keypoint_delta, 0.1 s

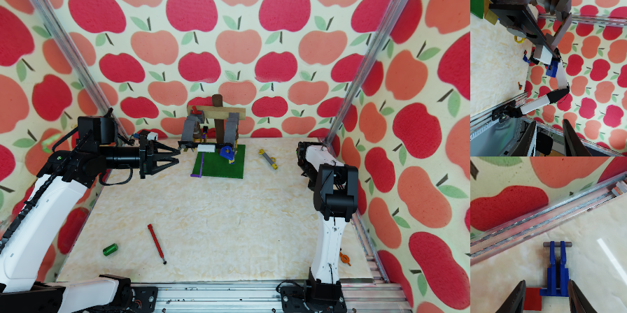R 391 734 436, 65 72 -24, -42 8 -91, 45. L -172 418 353, 90 33 28, 27 -94 21, 29. Camera 798, 0 76 65, 100 0 0

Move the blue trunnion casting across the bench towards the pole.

R501503495501502488496491480 L500500500499505499501496501
